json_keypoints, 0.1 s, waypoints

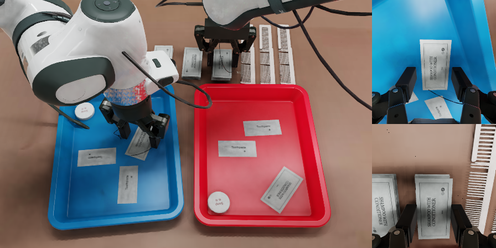R 580 -91 26, -1 -2 -100, -8 -100 2, 46. L 369 101 21, 0 0 -100, -33 -94 0, 56. Camera -3 -5 702, 51 1 -86, 0 -100 -1
{"right": {"points": [581.6, -89.3, 145.9, 582.8, -58.3, 25.4, 577.7, -123.9, 26.4]}, "left": {"points": [369.1, 101.4, 140.7, 356.0, 65.2, 20.8, 381.4, 137.3, 20.6]}}

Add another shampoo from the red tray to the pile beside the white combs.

{"right": {"points": [582.3, -90.1, 141.5, 584.4, -62.9, 21.2, 579.7, -119.8, 21.9]}, "left": {"points": [370.3, 97.3, 134.4, 357.2, 62.2, 14.2, 382.5, 134.0, 14.6]}}
